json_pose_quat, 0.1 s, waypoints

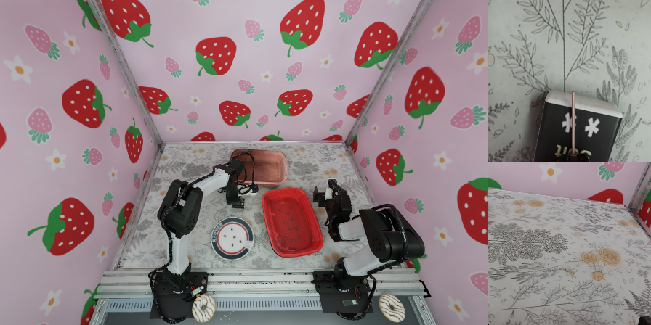R 363 -324 91, 96 -14 -24, -9 -98 18, 92. L 330 94 34, 3 -21 -98, -99 -14 0, 4. Camera -124 63 878, 63 0 -77, -1 -100 0
{"right": {"position": [0.363, -0.324, 0.091], "rotation": [0.101, 0.788, 0.019, 0.608], "gripper": 0.092}, "left": {"position": [0.330, 0.094, 0.034], "rotation": [0.069, 0.750, -0.653, 0.078], "gripper": 0.004}}

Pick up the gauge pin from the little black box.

{"left": {"position": [0.335, 0.095, 0.053], "rotation": [0.068, 0.751, -0.653, 0.068], "gripper": 0.000}}
